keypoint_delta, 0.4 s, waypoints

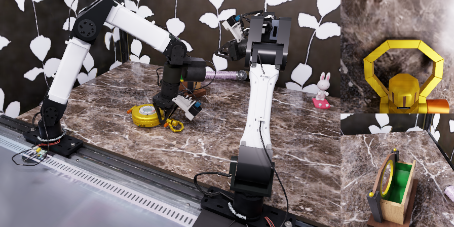R 180 332 1074, -77 32 56, 59 1 81, 32. L -22 494 877, -15 98 9, -49 0 -87, 35. Camera 527, -1 48 88, 100 1 0

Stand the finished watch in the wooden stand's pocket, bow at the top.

R499498501503499501496499494 L499500500515501524488501475
